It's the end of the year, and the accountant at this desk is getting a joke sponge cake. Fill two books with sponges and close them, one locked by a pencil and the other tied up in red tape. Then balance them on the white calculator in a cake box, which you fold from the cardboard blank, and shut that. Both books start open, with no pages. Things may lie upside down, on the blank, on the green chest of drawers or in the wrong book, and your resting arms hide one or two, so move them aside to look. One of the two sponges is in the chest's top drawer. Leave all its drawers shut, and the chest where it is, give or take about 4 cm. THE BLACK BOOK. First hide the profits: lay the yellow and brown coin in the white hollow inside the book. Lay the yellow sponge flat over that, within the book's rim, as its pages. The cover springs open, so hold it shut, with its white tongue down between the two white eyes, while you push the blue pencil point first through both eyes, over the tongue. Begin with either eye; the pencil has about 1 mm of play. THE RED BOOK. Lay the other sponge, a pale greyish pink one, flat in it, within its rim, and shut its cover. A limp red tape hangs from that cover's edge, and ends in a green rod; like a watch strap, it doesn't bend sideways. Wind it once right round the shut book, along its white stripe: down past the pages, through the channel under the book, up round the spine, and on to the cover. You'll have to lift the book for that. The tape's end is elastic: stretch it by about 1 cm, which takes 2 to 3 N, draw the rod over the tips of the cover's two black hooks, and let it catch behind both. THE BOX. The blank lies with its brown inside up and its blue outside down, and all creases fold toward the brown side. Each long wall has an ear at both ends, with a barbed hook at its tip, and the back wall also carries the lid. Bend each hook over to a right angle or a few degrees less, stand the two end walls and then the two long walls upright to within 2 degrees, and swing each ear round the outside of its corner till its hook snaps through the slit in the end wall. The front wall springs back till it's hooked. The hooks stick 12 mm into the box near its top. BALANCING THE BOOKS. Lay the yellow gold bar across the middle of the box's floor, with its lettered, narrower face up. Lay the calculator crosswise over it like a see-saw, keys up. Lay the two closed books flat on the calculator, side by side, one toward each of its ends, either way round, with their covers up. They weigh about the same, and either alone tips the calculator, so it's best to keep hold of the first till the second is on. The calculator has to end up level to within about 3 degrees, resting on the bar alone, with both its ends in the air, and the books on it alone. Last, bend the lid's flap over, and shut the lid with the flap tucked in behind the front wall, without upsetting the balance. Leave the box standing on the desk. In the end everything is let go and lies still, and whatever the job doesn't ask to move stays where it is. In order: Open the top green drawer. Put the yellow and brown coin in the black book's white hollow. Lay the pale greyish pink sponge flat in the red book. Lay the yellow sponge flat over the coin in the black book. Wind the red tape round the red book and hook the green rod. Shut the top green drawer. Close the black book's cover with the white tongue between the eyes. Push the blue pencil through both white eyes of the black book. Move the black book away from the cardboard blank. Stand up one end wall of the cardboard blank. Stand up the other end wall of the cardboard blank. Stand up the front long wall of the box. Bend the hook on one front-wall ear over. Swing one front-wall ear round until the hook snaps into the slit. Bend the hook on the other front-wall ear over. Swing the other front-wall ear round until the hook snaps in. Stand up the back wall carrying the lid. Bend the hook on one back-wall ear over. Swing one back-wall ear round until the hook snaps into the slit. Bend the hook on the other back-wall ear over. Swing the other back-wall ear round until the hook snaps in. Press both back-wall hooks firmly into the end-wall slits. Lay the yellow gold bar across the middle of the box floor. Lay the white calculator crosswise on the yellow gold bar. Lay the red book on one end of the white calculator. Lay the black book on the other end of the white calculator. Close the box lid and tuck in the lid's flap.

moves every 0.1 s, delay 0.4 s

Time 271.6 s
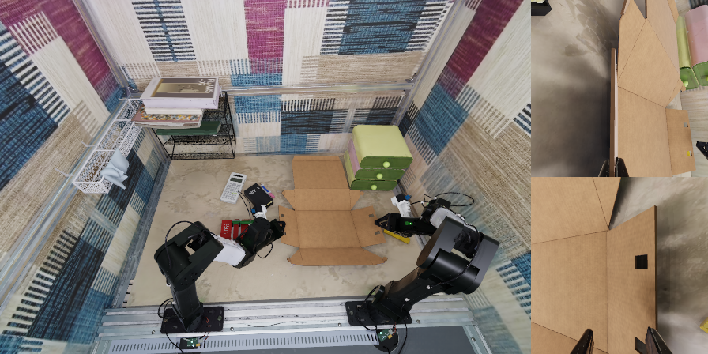C551 R606705354447573544581558500040 L516710356560545566559419502003

L495496495501500520499
L494496495501500520499
L494499494501500521499
L493502494501500521499
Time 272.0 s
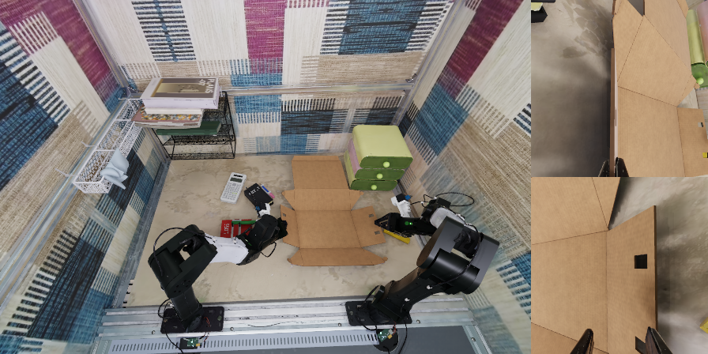C551 R606705354447573544581558500040 L517708356554553566569427503003

L492507493500501523499
L492513493499501524499
L491516492499501525499
L491521491498501527499
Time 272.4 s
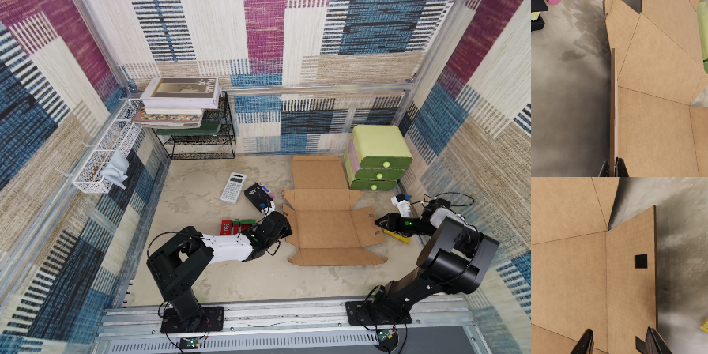C551 R606705354447573544581558500040 L519706355546560566578437503003

L491518491498501526499
L492514493499501526499
L492511493499501525499
L492511493499501525499
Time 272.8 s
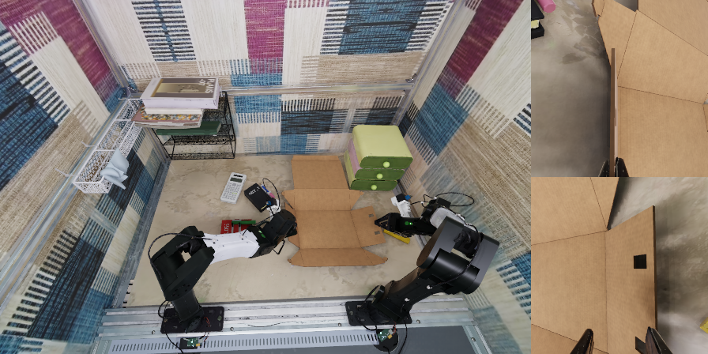C551 R606705354447573544581558500040 L520705355537566566585448503003

L492510493499501525499
L492510493499502524499
L492510493499502524499
L491510493499502524499
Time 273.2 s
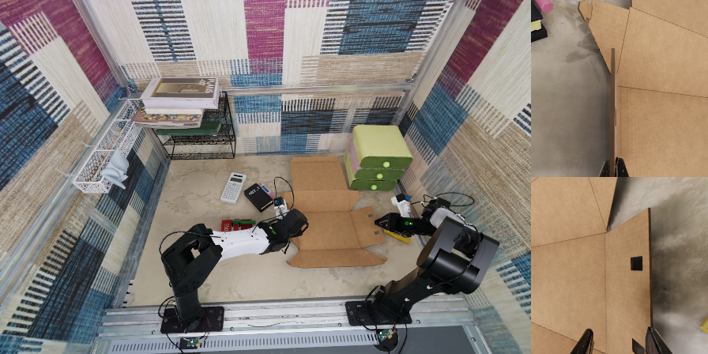C551 R606705354447573544581558500040 L522706355526571565593462504003

L492510493499501525499
L492510492499501525499
L492509492499501525499
L491509492499501524499
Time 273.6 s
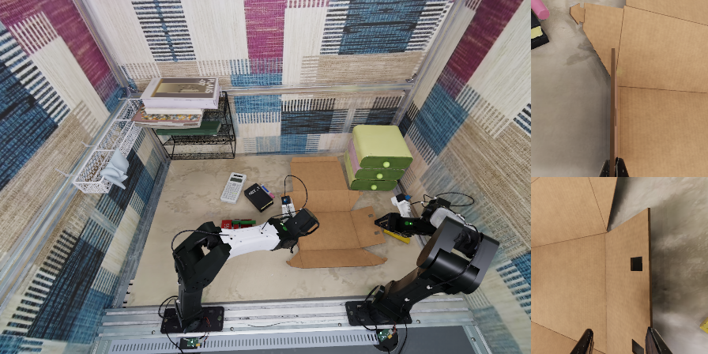C551 R606705354447573544581558500040 L524706355516575565597475504003

L487509493500501520499
L485509493500500516499
L484505493500500511499
L485502495499500508499
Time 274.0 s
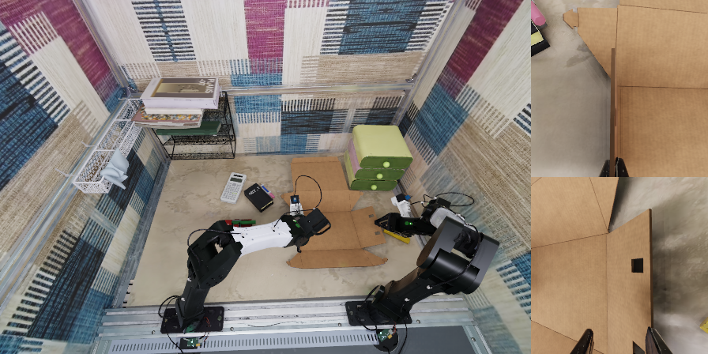C551 R606705354447573544581558500040 L527706355506577564599490503003

L486502495499500508499
L486502495499500508499
L486502495499500508499
L486502495499500508499
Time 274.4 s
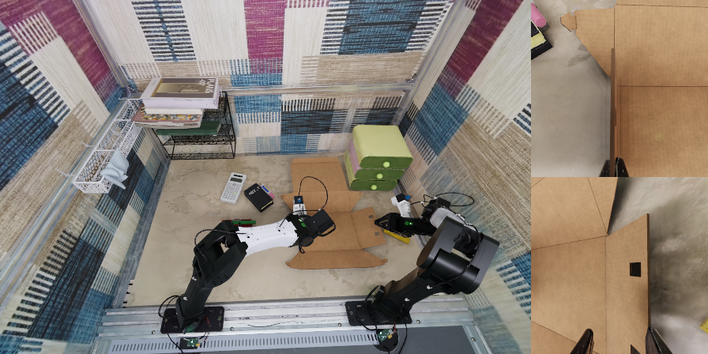C551 R606705354447573544581558500040 L527707354502577564600495503003

L486502495499500508499
L486502495500500507499
L487502496500500507499
L489502496499500506499
L489502496499500505499
L490502497500500505499
L490502497500500505499
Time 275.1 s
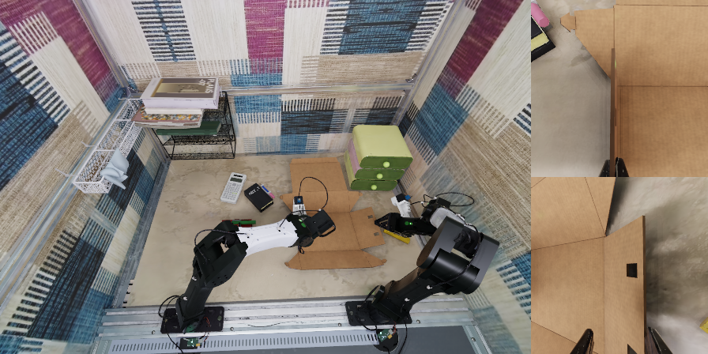C551 R606705354447573544581558500040 L527707354500577564600497503003

L490502497500500505499
L490502497499500505499
L490502497499500505499
L490502497499500505499
L490502497499500505499
L490502497499500505499
L491502497500500504499
L494502498500500503499
L496502498
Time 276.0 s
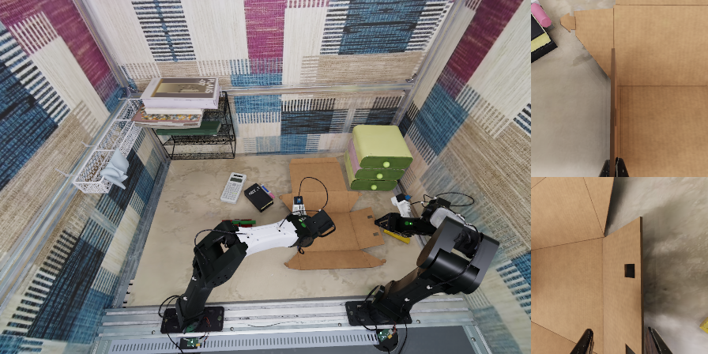C551 R606705354447573544581558500040 L526707354500577564600498503003

L497502499
L498502499
L499502499
L498502499
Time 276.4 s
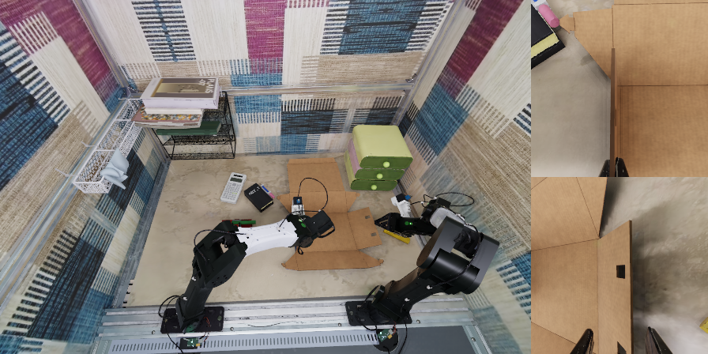C551 R606705354447573544581558500040 L524707353497577564600501504003

L499502499
L499502499
L499502499
L499502499
L499502499
L499502499
R498505504500499500500 L499502499
R497510508499498500500 L499502499
R492518506 L500501499
R488522503497498501500 L500500500
R488518499497499501500
R488519497497500501500
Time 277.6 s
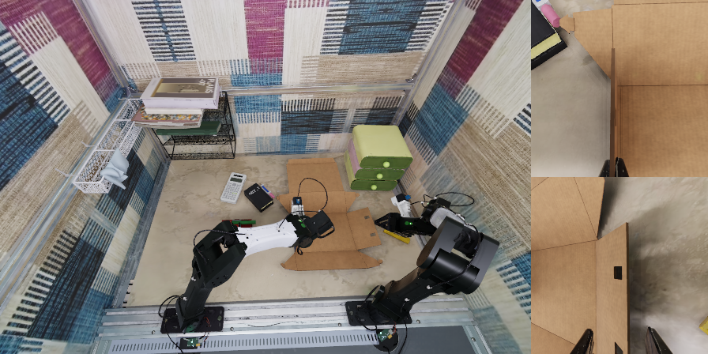C551 R606706354448573544581558501040 L524707353496577564600502504003

R489518496497501501500
R489518496497501501500
R490516497
R491515497
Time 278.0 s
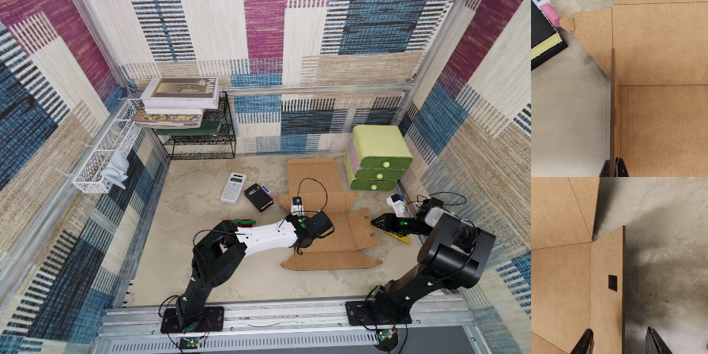C551 R604710356447573543582558502040 L524707353496577564600502504003

R493512497
R494510497
R495508497
R495504497498500501500
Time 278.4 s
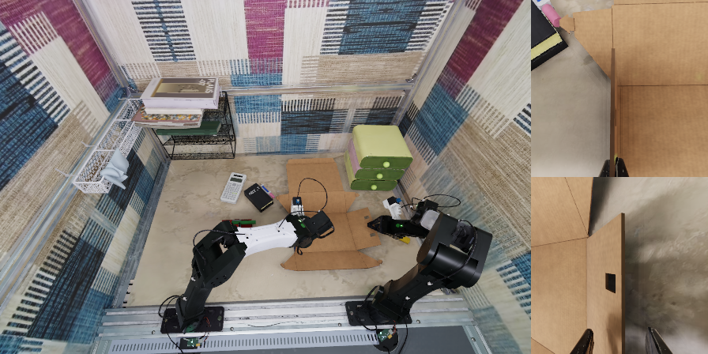C551 R602713355447574542582558501040 L524707353496577564600502504003

R495502497499499501500
R495499498
R495499498
R496499499
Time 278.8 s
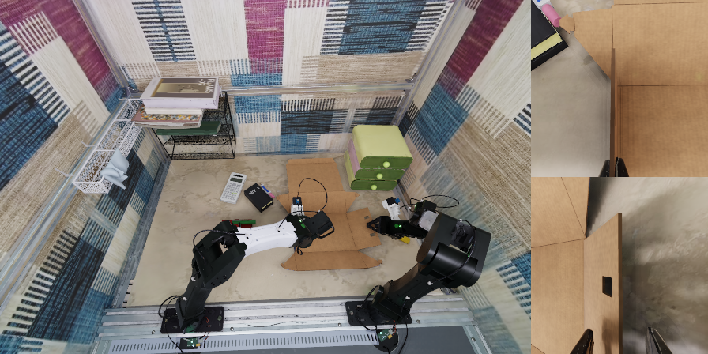C551 R602714356448574543582557501040 L524707353496577564600502504003

R496499499
R496499499
R496499499
R496499499
R496499499
R497499499
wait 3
R499499500501500500475
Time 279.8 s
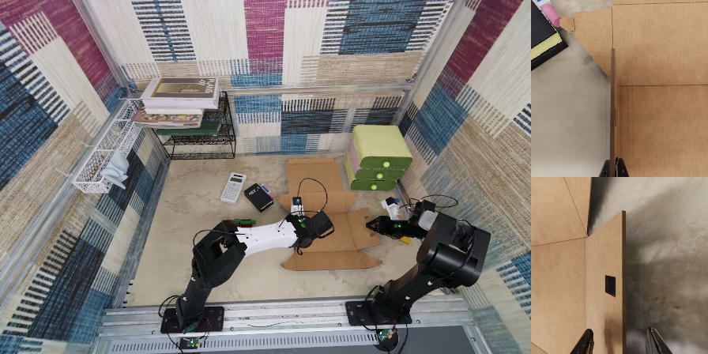C551 R601714356447574542582558501040 L524707353496577564600502504003

R500499500501500500475
R500499500501500500487
hold
hold
hold
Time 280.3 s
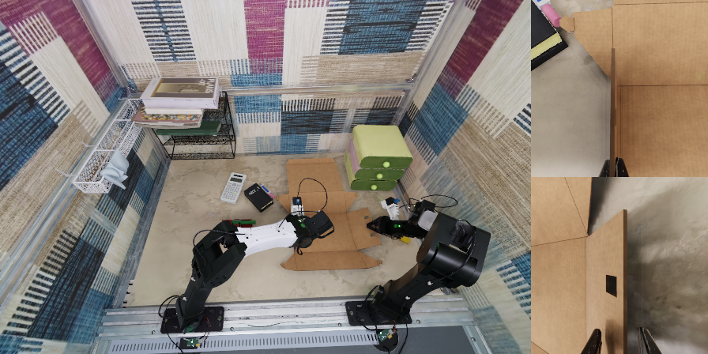C551 R601714356447574542581558501022 L524707353496577564600502504003

R497494500
R494489499500501500500
R492486498500501500494
R490487497499501501494
R487489496498501502495
R485492496497500503500
R484493494497500503500
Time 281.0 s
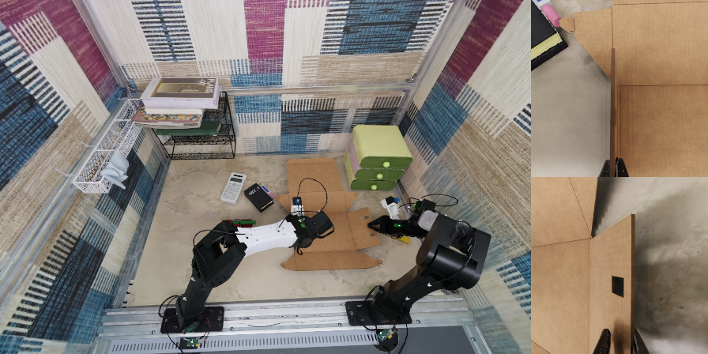C551 R601712356448574543582557502015 L523707353496577564600502504003

R484495493497500502500 L502500500
R486497493497500502500 L503500500
R488499493497500503500 L503500500
R490501496498499504500 L503500500
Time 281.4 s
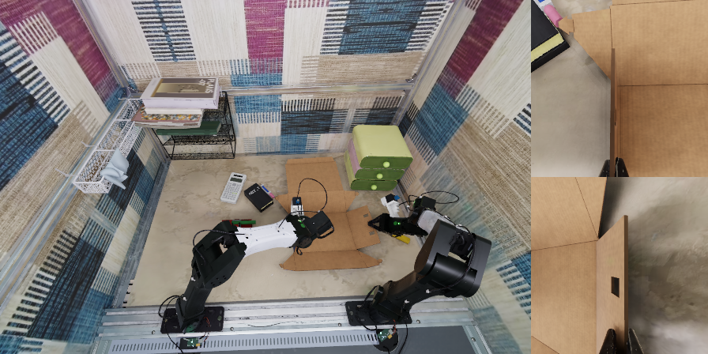C551 R599709356449574543583556501009 L523707353496577564600503503003

R492501499500499505500 L503500500
R492501499500499505493 L503500500
R492501499500499505493 L503500500
R494503499499499503500 L503500500
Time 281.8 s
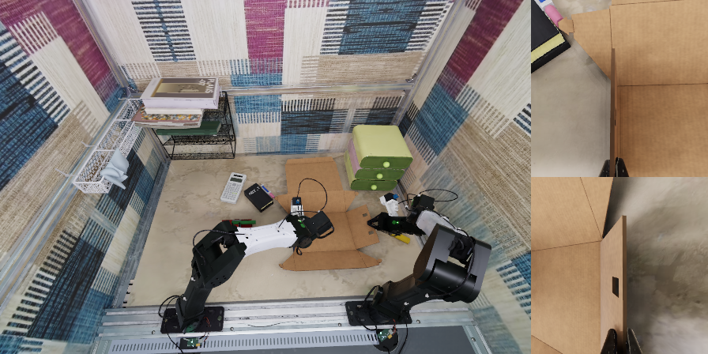C551 R598707356451575544584554501008 L523707353495577564600503503003

R501506500
R501506500
R501506500
R499505499500500493499
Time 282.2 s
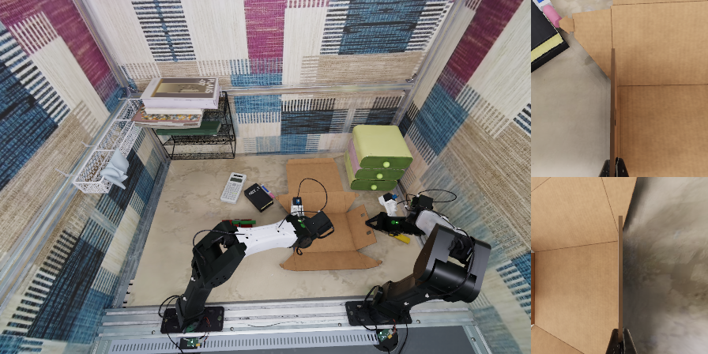C551 R595706355446572543580559501002 L523707353496577564600503503003

R497505499500500487499
R496502499500501484499
R495502499500501482499 L502500500
R496503499500501482499 L502500500
R496503499500501482499
